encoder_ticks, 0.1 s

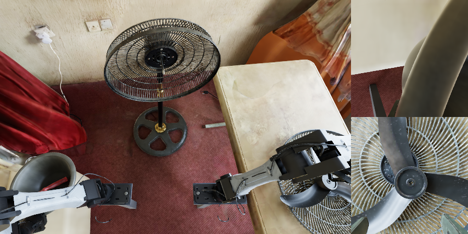R joints -76 114 105 -75 13 58, 61 -629 138, -19 -15 -97, -71 71 3, 87. L joints 117 124 48 -15 31 14, -51 524 -108, 47 23 -85, 84 17 51, 19. Camera -99 -42 842, 47 -1 -88, -1 -100 1
1182,3343,3238,1196,2197,2709,87,3378,3456,2597,1881,2406,2202,19

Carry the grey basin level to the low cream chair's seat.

1171,3365,3231,1219,2274,2756,88,3460,3541,2703,1896,2429,2107,0
